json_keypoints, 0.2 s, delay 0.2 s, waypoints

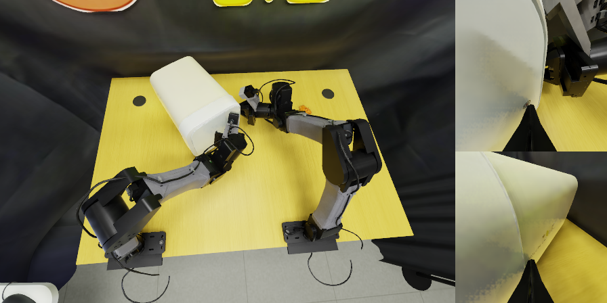R 464 -64 111, 31 91 -28, 94 -33 -1, 0. L 383 -53 107, 88 -26 -39, -28 -96 0, 0. Camera 58 7 717, 35 -5 -94, -7 -100 3
{"right": {"points": [426.5, -173.3, 145.1, 454.3, -61.1, 111.5, 473.2, -67.6, 111.2]}, "left": {"points": [276.9, -21.5, 153.7, 380.2, -62.2, 107.1, 385.9, -43.0, 107.2]}}

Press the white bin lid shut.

{"right": {"points": [426.2, -173.3, 145.1, 453.8, -61.0, 111.3, 472.8, -67.5, 111.1]}, "left": {"points": [288.7, -19.5, 158.4, 395.1, -55.3, 114.9, 400.0, -35.9, 115.4]}}
